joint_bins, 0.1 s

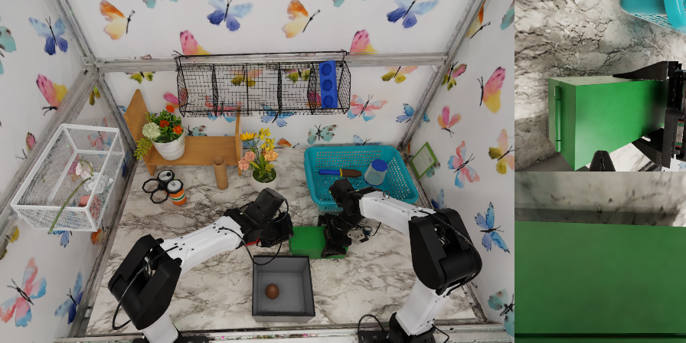R joints 20 102 64 -48 -22 107, 283 -145 40, -6 39 -92, -100 -2 6, 79. L joints -45 96 65 -19 16 -59, 277 -36 120, 25 -62 -75, 4 -76 64, 0. Camera -132 63 886, 65 -1 -76, -2 -100 -1

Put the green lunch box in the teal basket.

128 126 133 121 128 129 105 130 125 129 124 130 130 0
